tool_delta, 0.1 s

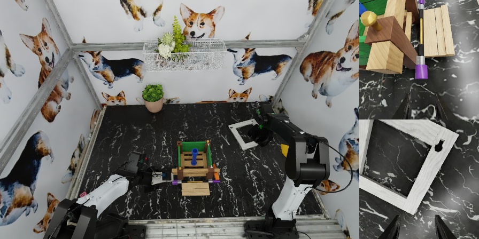R 382 818 539, 2 97 24, 66 16 -73, 47. L -79 822 327, 69 70 18, 3 21 -98, 32. Camera 891, -1 76 64, 100 1 0

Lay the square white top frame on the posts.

R512507505488492520501 L500500500500500500499
